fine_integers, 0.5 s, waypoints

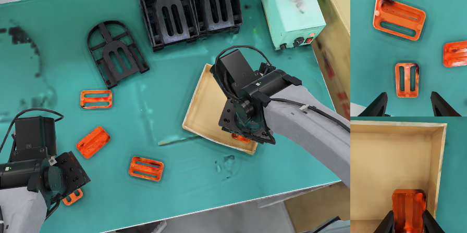R 274 -161 45, 11 -11 -99, -55 -83 3, 39. L 231 229 55, 14 6 -99, 41 -91 0, 63. Camera 81 31 822, 30 -6 -95, -21 -98 0
27420,-16064,4477,29284,-8754,2183,3933,23085,22916,5465,-30334,-6488,-2394,6281

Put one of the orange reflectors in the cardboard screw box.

27749,-15823,4937,29586,-8725,2355,2844,23085,22916,5465,-30334,-6488,-2394,6170
